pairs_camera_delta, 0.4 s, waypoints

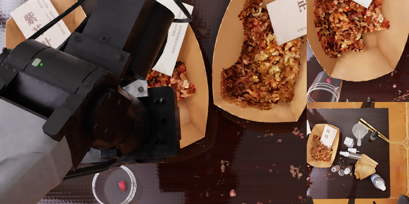R 316 -10 377, 23 -28 93, 97 -2 -24, 92. L -7 38 689, 25 19 95, 97 -10 -23, 22. Camera 752, -25 -21 -95

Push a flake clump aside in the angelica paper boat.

R: position x=+0 y=+0 z=+0 | L: position x=+140 y=-99 z=-3 rotation rx=+2.6 ry=+2.4 rz=+15.5 grip=+1
